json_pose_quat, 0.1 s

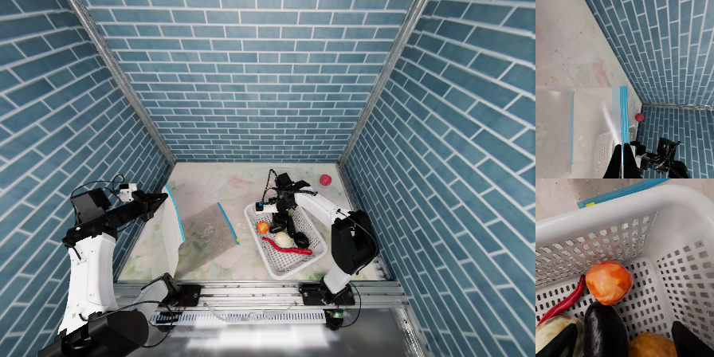R 288 -82 108, -3 48 -88, 99 13 3, 81. L 286 325 285, 80 -45 -40, 24 -37 90, 3. Camera -57 -61 801, 64 -1 -77, -1 -100 1
{"right": {"position": [0.288, -0.082, 0.108], "rotation": [0.175, -0.635, -0.732, -0.175], "gripper": 0.081}, "left": {"position": [0.286, 0.325, 0.285], "rotation": [0.442, 0.760, 0.347, 0.326], "gripper": 0.003}}

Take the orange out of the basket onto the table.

{"right": {"position": [0.273, -0.074, 0.099], "rotation": [0.197, -0.625, -0.738, -0.162]}, "left": {"rotation": [0.442, 0.761, 0.347, 0.326], "gripper": 0.000}}
